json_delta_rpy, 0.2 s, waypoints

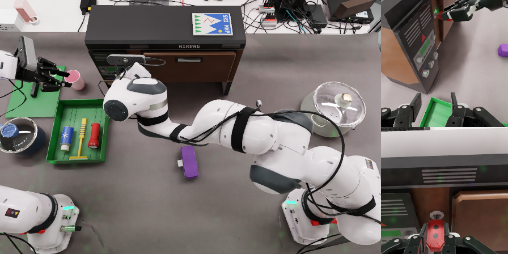R 520 179 300, 84 0 -55, 0 -100 -1, 28. L 448 427 319, 23 -63 -74, -94 -35 0, 47. Camera -57 0 1049, 39 -4 -92, -3 -100 3

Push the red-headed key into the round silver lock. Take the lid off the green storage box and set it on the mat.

{"right": {"position": {"x": 10.9, "y": -1.3, "z": 0.5}, "rotation": {"roll": -0.7, "pitch": 1.3, "yaw": 0.6}, "grip": 0.10}, "left": {"position": {"x": 0.4, "y": 0.3, "z": 0.1}, "rotation": {"roll": 0.1, "pitch": -0.1, "yaw": -0.1}, "grip": 0.54}}
